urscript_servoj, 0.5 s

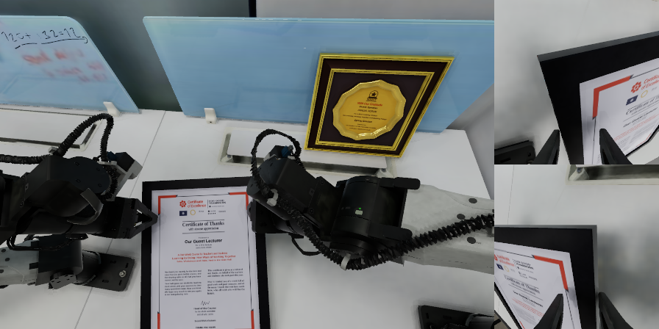R joints 73 100 71 -26 6 60, 151 23 119, 27 52 -81, 25 -85 -46, 35. L joints -58 43 38 -59 -3 -57, 104 250 123, 27 -34 -90, -6 -94 34, 38. Camera 1 -9 568, 48 14 -87, 15 -99 -7
servoj([1.2696, 1.7471, 1.2409, -0.4516, 0.1043, 1.0550]) # right
rq_move(160) # right
servoj([-1.0130, 0.7523, 0.6631, -1.0300, -0.0507, -0.9939]) # left
rq_move(151) # left

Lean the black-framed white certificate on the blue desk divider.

servoj([1.2846, 1.6529, 1.2220, -0.3239, 0.1223, 0.9956]) # right
rq_move(167) # right
servoj([-1.1058, 0.7416, 0.7882, -0.9484, -0.1583, -0.9955]) # left
rq_move(156) # left
